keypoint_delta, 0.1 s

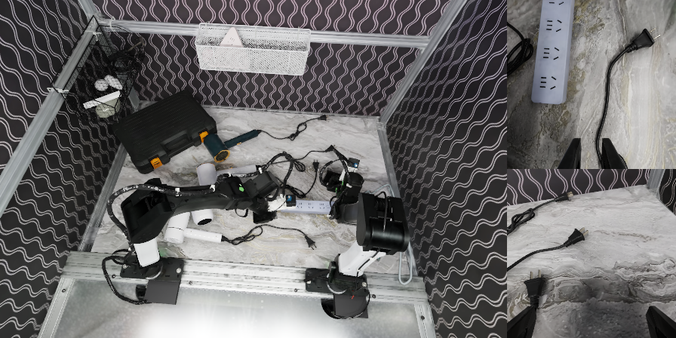R 347 919 528, 16 44 88, 97 10 -23, 93. L 82 894 352, 53 85 3, 3 1 -100, 21. Camera 988, 1 86 51, 100 -1 0

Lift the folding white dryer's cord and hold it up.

R500500500 L511502498497501494501502485
